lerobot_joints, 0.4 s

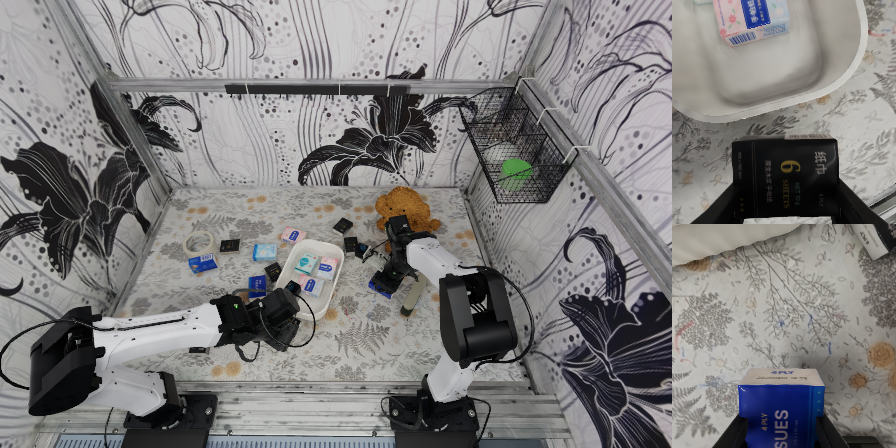R joints 11 96 62 -45 -11 -45, 315 -209 70, 15 23 -96, 84 -54 1, 43. L joints -61 81 48 -36 -10 -28, 175 54 84, 34 -22 -91, -52 -85 1, 57. Camera -142 -84 888, 63 1 -77, 1 -100 0
{"right_j1.pos": 11.2, "right_j2.pos": 95.8, "right_j3.pos": 61.6, "right_j4.pos": -44.7, "right_j5.pos": -11.1, "right_j6.pos": -45.1, "right_grip.pos": 47, "left_j1.pos": -61.3, "left_j2.pos": 81.0, "left_j3.pos": 48.3, "left_j4.pos": -35.9, "left_j5.pos": -10.1, "left_j6.pos": -28.0, "left_grip.pos": 63}

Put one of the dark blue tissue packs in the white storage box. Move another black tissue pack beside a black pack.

{"right_j1.pos": 11.3, "right_j2.pos": 94.2, "right_j3.pos": 61.4, "right_j4.pos": -46.3, "right_j5.pos": -11.5, "right_j6.pos": -45.3, "right_grip.pos": 34, "left_j1.pos": -61.7, "left_j2.pos": 78.4, "left_j3.pos": 51.3, "left_j4.pos": -41.7, "left_j5.pos": -10.1, "left_j6.pos": -28.1, "left_grip.pos": 47}
